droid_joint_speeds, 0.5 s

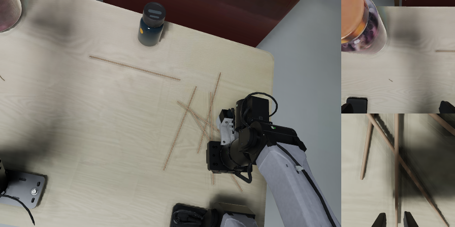R joints 3 66 34 -57 0 -5, 151 -235 38, 0 1 -100, 16 -99 -1, 20. L joints 13 77 99 -84 6 11, 279 301 306, 46 1 -89, 2 -100 -1, 92. Camera -7 7 702, 36 -14 -92, 18 -96 22

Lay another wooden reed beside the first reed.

[0.00, 0.07, -0.12, 0.15, 0.00, 0.01, 0.77, 0.00, 0.00, 0.00, 0.00, 0.00, 0.00, 0.00]
